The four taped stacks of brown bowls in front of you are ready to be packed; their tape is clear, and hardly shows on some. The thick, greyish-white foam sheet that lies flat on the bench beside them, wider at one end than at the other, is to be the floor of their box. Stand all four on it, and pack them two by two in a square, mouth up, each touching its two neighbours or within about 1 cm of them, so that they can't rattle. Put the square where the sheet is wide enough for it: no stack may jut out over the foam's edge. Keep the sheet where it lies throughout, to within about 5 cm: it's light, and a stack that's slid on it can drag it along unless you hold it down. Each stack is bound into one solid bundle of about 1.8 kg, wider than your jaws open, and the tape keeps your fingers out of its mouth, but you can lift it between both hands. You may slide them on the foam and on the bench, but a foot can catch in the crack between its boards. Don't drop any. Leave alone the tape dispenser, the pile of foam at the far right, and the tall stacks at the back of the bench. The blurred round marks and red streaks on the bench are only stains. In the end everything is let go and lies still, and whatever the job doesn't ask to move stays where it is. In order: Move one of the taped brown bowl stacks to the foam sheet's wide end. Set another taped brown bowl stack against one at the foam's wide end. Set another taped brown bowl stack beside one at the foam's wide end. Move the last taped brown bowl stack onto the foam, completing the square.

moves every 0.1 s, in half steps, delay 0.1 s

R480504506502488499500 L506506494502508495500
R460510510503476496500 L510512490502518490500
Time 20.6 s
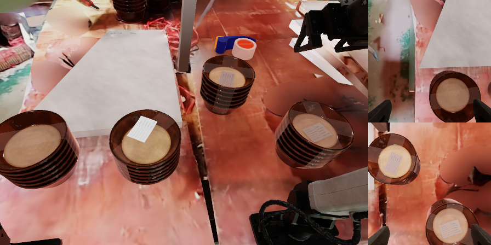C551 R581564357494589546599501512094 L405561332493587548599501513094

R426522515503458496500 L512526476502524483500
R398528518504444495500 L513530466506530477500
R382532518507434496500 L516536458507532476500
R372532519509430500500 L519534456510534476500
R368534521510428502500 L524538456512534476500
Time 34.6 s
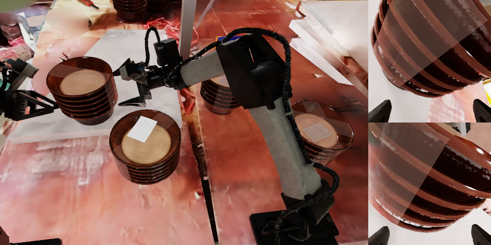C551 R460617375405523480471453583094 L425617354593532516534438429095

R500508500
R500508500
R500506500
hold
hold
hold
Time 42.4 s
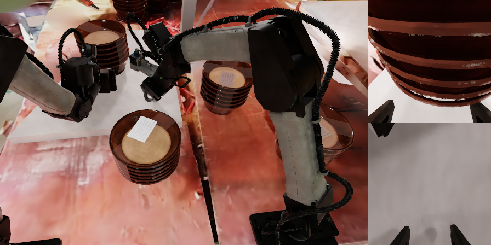C551 R486627380462589524555501584047 L440623403491529595600504508088

R504506498 L496448514520498494500
R502506499 L495454512518498495500
R502504499 L494462510514498497500
R502504499 L494472510511498499500
R502504499 L492492506
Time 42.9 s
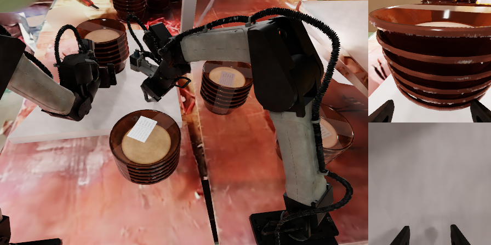C551 R486628380463590524555501584047 L440615404492520598600500508088

L492522502493498504500
L492538502487498505500
L491544500484498504500
L493544499484498504500
L494544501484498504500
L494544501484498504500
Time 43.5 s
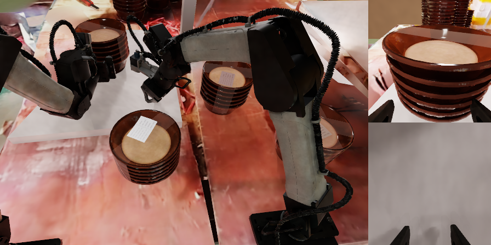C551 R487628380463590523555501584047 L440610405492514599600498508088

L493542499484498504500
L500500500500500500500
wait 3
R512486498504490500500 L501502488
R526472493510480502500 L501502477
R551444489516470505507 L526512468493512495500
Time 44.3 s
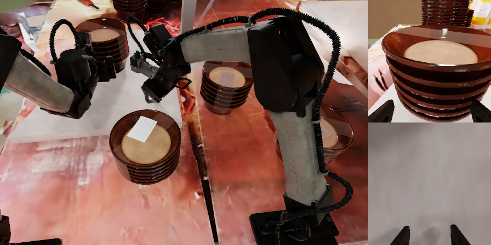C551 R488628379464590523553500585047 L440610405492514599600499508088

R568414491521462509507 L548522458484524488500
R582396497525458514509 L580536450474542482500
R588394494526456515506 L613566440462558480500
R593412480525454514509 L639596433450572483500
R597428469522452511506 L654616427441580486500
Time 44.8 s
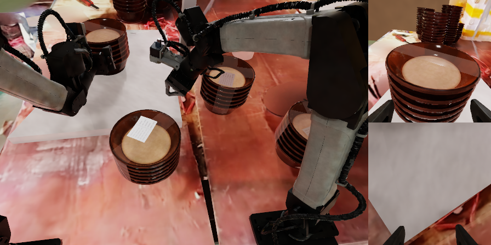C551 R505612377456586527538490592060 L444601403501509600599488500088

R603444463521450509508 L663624422435586489500
R606450461520450508506 L670622418434588490500
R608462460523452508509 L673612417434592492500
R606468461524454510507 L676596417437594493500
R601480469524456512509 L675592416439598496500
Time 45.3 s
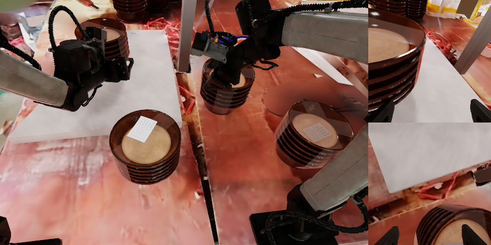C551 R527600374448580531521477595072 L461607399534525591593478471088

R595486479525460514506 L672602410438600499500
R588496494529462516509 L668620403437602502504
R582502504533464519507 L664640394435602505500
R578510522538468520510 L660644387436604507500
R574520537542470523506 L656630385442604506500
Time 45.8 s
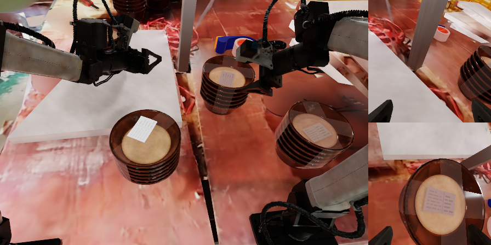C551 R555598374440570538508458590089 L488604399573533561569469434091

R564542556544472524500 L649618384449602502500
R557554569547474525500 L640614380452600499500
R539564568548474526500 L626618380453592498500
R523568565548474526500 L613622381455586497500
R502568546541474526500 L592622383455574497500
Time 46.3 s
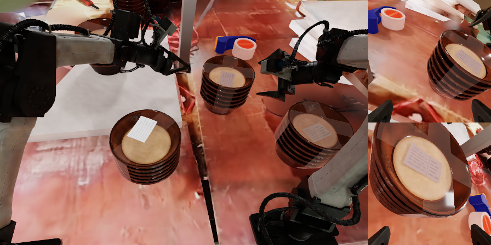C551 R570609384430555546505439579093 L512607398591535522534467412091

R488566533534476525500 L576620387458564498500
R481556515521480523500 L557614395459552499500
R480550504511484521500 L547606405461544498500
R481532499505488518500 L535596409462536500500
R485518497501492515500 L526590409460532501500
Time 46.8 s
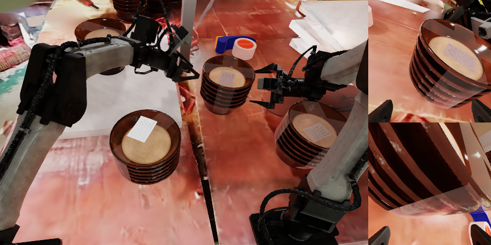C551 R570621390422543546503429571093 L522613396594534503515467407091

R488510495500494513500 L523586408460528501500
R489510492499494514500 L525584412461528503500
R488512490497494515500 L524584413461528503500
R488510490496494514500 L524584413461528503500
R490512490495494512500 L520578419462524502500
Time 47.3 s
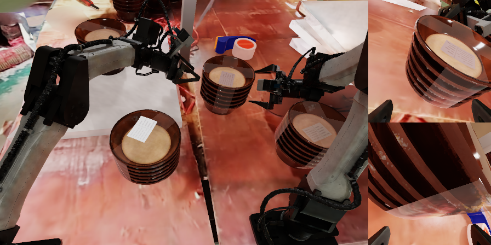C551 R569622390421540546503428569093 L524616394594534499511465407091

R494508492496496509500 L511554435467518502500
R497502495498498505500 L499526455475512500500
R498502496 L491510475482506500500
R499504498 L490508485487504500500
R501506497 L491508491491500500500
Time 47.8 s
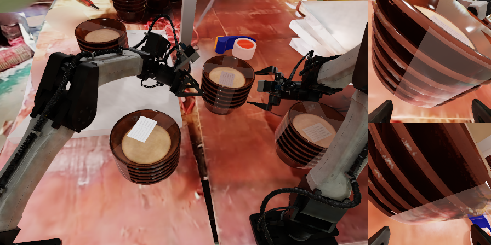C551 R568622389418537544505428569093 L527623385593533486503455411091

R501506497 L495508496
R501506497 L496504502
R499506498 L496500505
L495498507497496504500
L495498507497496504500
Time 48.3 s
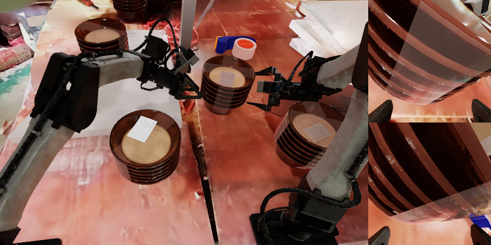C551 R568622389418537544505428569093 L527624383593531483500452412091

L495498507
L498496508
L498496508
L498496508
L498496508
R485504497 L513506511
R470506495 L528516514502496504500
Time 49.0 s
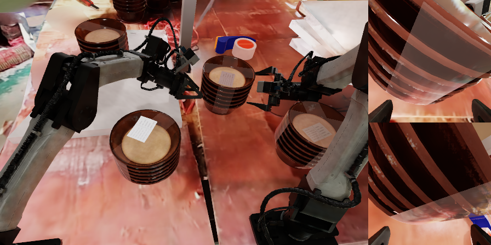C551 R568623389418536544505428569093 L527624383593532483501451413091

R453504489496496505500 L544512501504502500500
R445494486495492507500 L560508481509508495500
R443470483499484514500 L576470459517520484500
R428456471502474521500 L594430443529528473500
R416428461510466531500 L607376429542538459500
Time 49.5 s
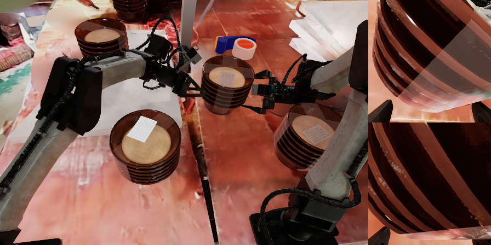C551 R564625388417536543507430571093 L528625385593535486506449414091

R404404452515456540500 L621324413558548447500
R405374449521454543500 L613286415565548443500
R406344448527450547500 L608244410572550435500
R406326448527450547500 L605228408572550435500
R406306448527452547500 L602214407572550435500
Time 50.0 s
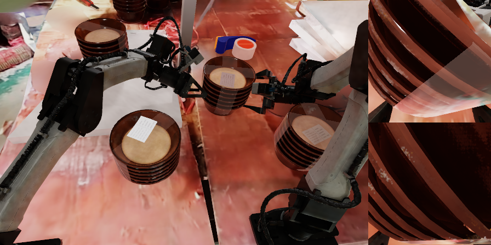C551 R564624388417536543508432573093 L530624383593533482503447415092

R404290452529450546500 L600198408574550435500
R402278453532450547500 L597188405576548434500
R396288454533448548500 L592198405578548433500
R390308452534446547500 L584216403580548432500
R380324453533442548500 L573230404580546432500
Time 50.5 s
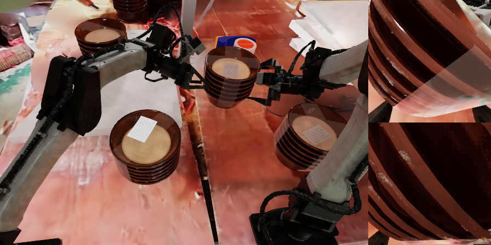C551 R565615388418537544507430571094 L531615384593531482501448415092

R369326454534440547500 L563236405581546432500
R349326456537436548500 L543240411583544431500
R339324457539434547500 L531244418585544430500
R325328453541430546500 L517252421585542430500
R318332448541428546500 L508264421584542432500
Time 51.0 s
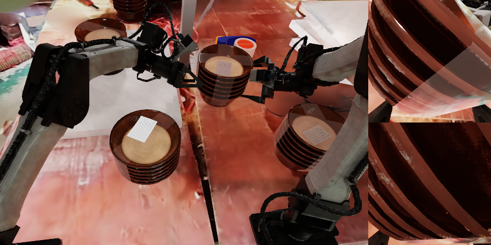C551 R557613389416536541505431572094 L524614383594530486504447415092

R311338444540426545500 L500274423583538435500
R307340444539424543500 L496282429583536440500
R300342444539420543500 L490290435583532444500
R295346447536416542500 L486298444585528450500
R287348450536412542500 L482304453583522456500
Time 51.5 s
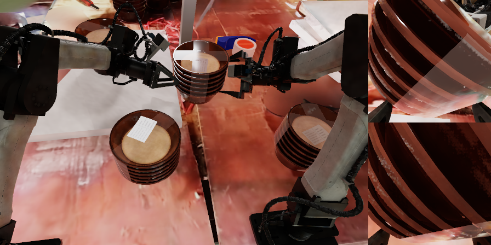C551 R539611390412534532500430572094 L505612383597524494507447415092

R284344452536410542500 L478306464586518461500
R292338446537412544500 L487304468588518464500
R300334439535412545500 L497302470588518469500
R317338430534414543500 L516308471589522471500
R328344424533416544500 L528314471588524473500
